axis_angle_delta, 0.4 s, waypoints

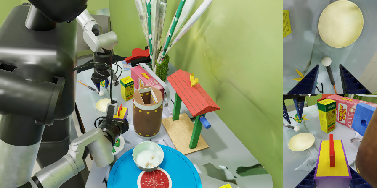R 200 90 80, 31 86 -40, 94 -35 -1, 52. L 137 325 73, -10 -2 -100, -86 -50 9, 42. Camera 169 -611 851, 14 73 -67, 98 -19 0

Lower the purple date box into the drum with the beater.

right position: 0.0 0.0 0.0; gripper: 1.1
left position: -2.2 3.7 -1.5; rotation: 0.64 -0.08 0.76 12.6; gripper: 4.2
